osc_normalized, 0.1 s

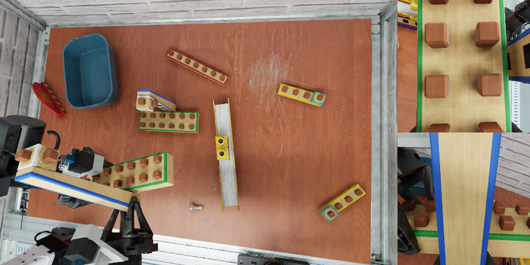R 201 28 274, 90 25 -35, 33 -93 17, 31. L 237 94 234, -12 -71 -69, -91 -20 36, 63. Camera 318 -181 696, 9 17 -98, 7 -98 -17

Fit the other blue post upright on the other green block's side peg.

[0.000, 0.000, 0.000, 0.000, 0.000, 0.000, 1.00, 0.000, -0.002, 0.000, -0.004, 0.003, -0.003, 0.52]
